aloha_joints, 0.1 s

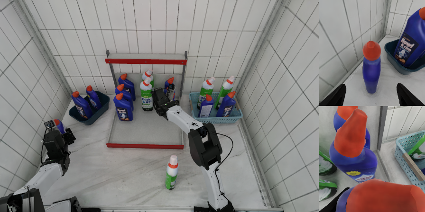R joints 35 127 106 -26 38 33, 550 -114 149, 77 -27 -57, -33 -94 -1, 65. L joints 15 67 24 21 -17 -6, 333 439 161, 79 50 -35, 53 -85 0, 72. Camera -116 -57 900, 65 1 -76, 1 -100 0
[0.254, 1.162, 0.425, 0.371, -0.288, -0.107, 0.79, 0.614, 2.221, 1.857, -0.449, 0.660, 0.579, 0.71]

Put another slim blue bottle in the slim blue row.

[0.270, 1.226, 0.444, 0.421, -0.271, -0.102, 0.78, 0.614, 2.224, 1.859, -0.467, 0.655, 0.583, 0.99]
